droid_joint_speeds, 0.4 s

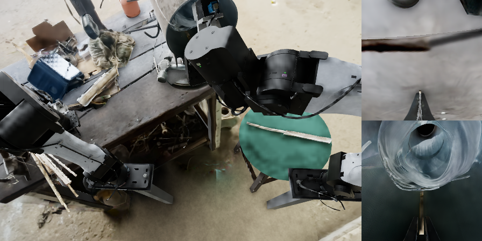R joints 73 81 77 -26 43 31, 224 43 331, 83 42 -37, 39 -91 -15, 12. L joints 54 91 45 -44 0 21, 141 502 13, 0 0 -100, 53 -85 0, 2. Camera -122 -3 708, 41 17 -90, 7 -99 -15

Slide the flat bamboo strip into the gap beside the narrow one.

[0.11, -0.23, -0.18, 0.00, 0.00, 0.00, 0.87, 0.00, -0.09, 0.14, -0.23, 0.00, 0.00, 0.98]
